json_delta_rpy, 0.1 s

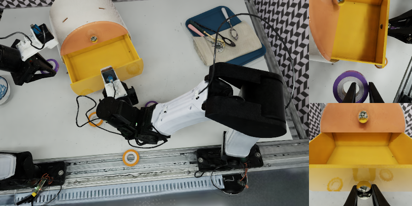R 236 39 133, 91 31 -28, 33 -94 2, 24. L 247 196 213, 24 -49 -84, -89 -46 2, 19. Camera -109 -67 713, 42 -3 -91, -9 -100 -1

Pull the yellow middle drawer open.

{"right": {"grip": 0.23}, "left": {"grip": 0.17}}
